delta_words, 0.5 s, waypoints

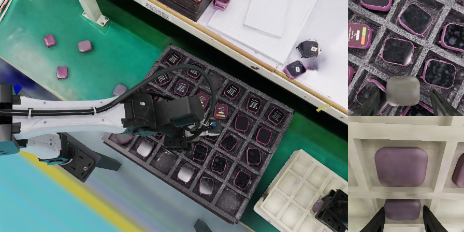R 439 806 -73, -3 100 -1, -61 -2 -79, 49. L 47 706 135, 48 88 -3, -7 0 -100, 67. Camera 825, 0 97 25, 100 0 0

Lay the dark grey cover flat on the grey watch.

R right 3 up 3 away 2 tipaway 0 close 12 L right 0 tipaway 0 close 29
